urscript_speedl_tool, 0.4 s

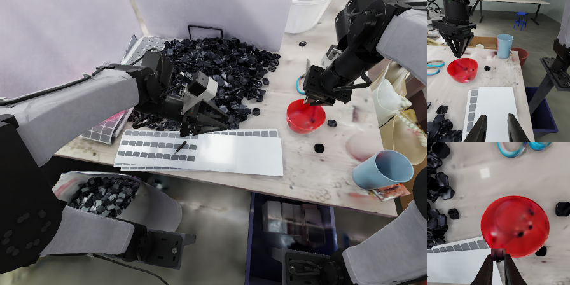R 228 428 325, -11 97 20, 93 17 -33, 15. L -9 371 234, 94 32 -15, -15 -5 -99, 26. Camera 553, -7 90 44, 100 8 0

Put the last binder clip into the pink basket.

speedl(in_tool([-0.072, -0.084, -0.027, 0.69, 0.00, -1.00]), a=5) # right
rq_move(222) # right
speedl(in_tool([0.016, -0.001, 0.047, -0.01, -0.01, -0.02]), a=5) # left
rq_move(184) # left
